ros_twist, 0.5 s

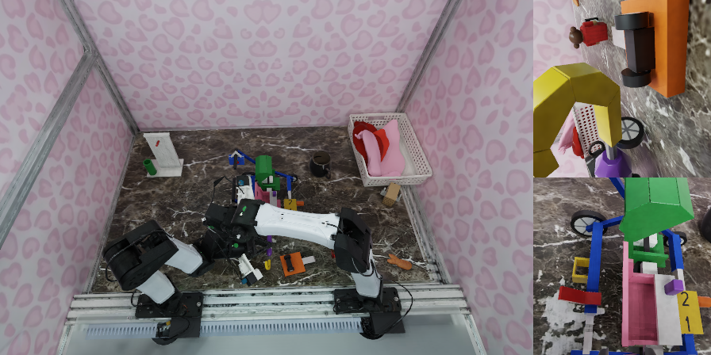R 257 38 187, 76 -16 -63, -1 -97 24, 21. L 162 3 74, 18 -92 -36, 0 36 -93, 15. Camera -178 11 986, 55 -1 -83, -2 -100 0

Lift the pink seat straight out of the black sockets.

right_twist: {linear: {x: 0.023, y: -0.005, z: -0.019}, angular: {x: 0.00, y: 0.00, z: 0.00}}
right_gripper: {position: 0.020}
left_twist: {linear: {x: 0.000, y: 0.000, z: 0.000}, angular: {x: 0.00, y: 0.00, z: 0.00}}
left_gripper: {position: 0.000}
